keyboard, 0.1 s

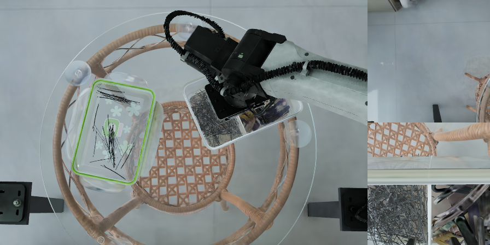R 89 801 197, 0 100 0, 92 0 39, 28. L -444 540 291, 2 89 46, 100 -1 -2, 94. Camera 854, -1 98 20, 100 1 0

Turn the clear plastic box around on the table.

R> f1 x1
